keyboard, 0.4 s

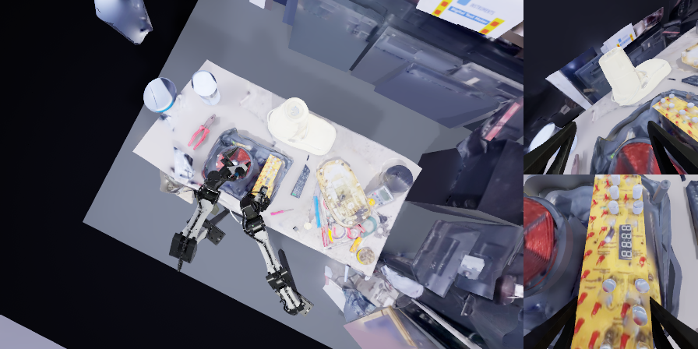R -15 1346 -47, 16 78 61, 91 13 -39, 81. L -90 1170 134, 68 19 71, 56 50 -67, 93. Camera 1416, 0 100 4, 100 0 0

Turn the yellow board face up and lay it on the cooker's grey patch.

R> r1 x41 L> w1 q1
